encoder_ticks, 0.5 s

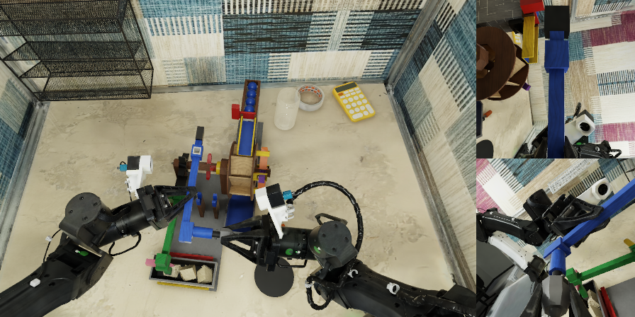R joints 33 75 15 70 -50 45, 192 -30 222, 13 99 11, 79 -4 -61, 25. L joints -27 74 29 44 40 -80, 276 41 237, 37 -93 -2, -13 -7 99, 14. Camera 19 -46 827, 49 -2 -87, -5 -100 -1
2419,2904,2224,2847,1478,2560,25,1735,2886,2377,2546,2509,1141,14

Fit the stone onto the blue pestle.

2424,2905,2225,2835,1490,2555,0,1738,2886,2376,2546,2505,1143,0
